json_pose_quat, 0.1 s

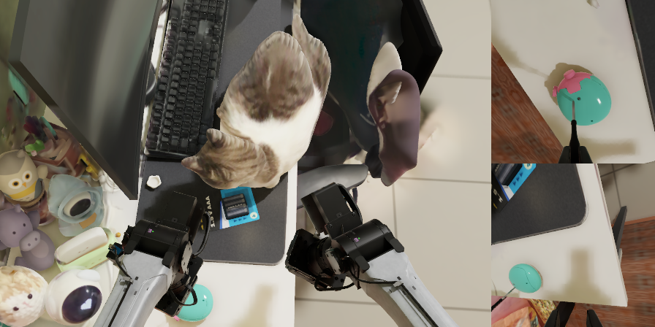R 255 -98 133, 17 35 -92, -47 -79 -38, 22. L 246 113 114, -2 1 -100, 82 -58 -2, 7. Camera -2 30 1101, 43 -7 -90, -15 -99 0
{"right": {"position": [0.255, -0.098, 0.133], "rotation": [0.193, -0.947, 0.256, -0.037], "gripper": 0.022}, "left": {"position": [0.246, 0.113, 0.114], "rotation": [0.009, -0.888, -0.459, 0.009], "gripper": 0.007}}

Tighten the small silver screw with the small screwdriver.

{"right": {"rotation": [0.192, -0.947, 0.256, -0.037]}, "left": {"position": [0.247, 0.113, 0.119], "rotation": [0.006, -0.889, -0.459, 0.006], "gripper": 0.000}}
